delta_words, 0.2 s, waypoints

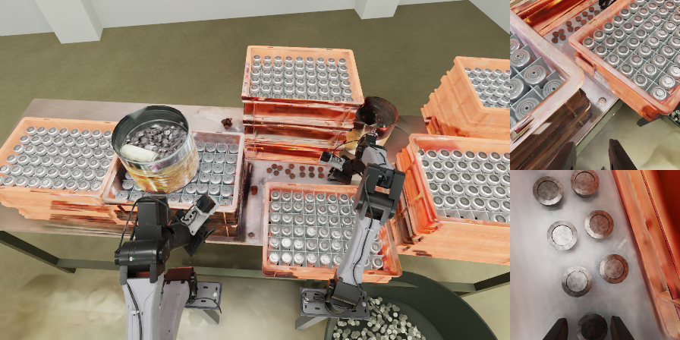R 316 949 608, -44 86 25, 36 -8 93, 36. L -113 695 287, 58 64 51, 66 1 -75, 26. Camera 969, 1 83 55, 100 -1 0

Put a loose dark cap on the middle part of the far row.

R down 5 away 2 tipnear 1 tipright 1 close 1 L left 1 up 1 away 1 tipaway 0
